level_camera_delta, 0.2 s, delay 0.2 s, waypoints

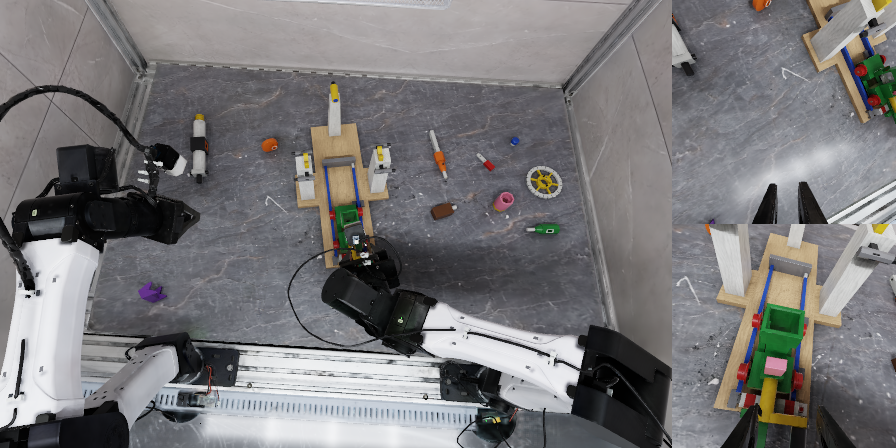R 61 723 203, -10 62 78, 95 -16 26, 41. L -251 631 243, 38 85 36, 91 -27 -32, 14. Camera 829, 1 94 34, 100 -1 0

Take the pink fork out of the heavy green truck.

R492492496535509523499 L500499500500500501499
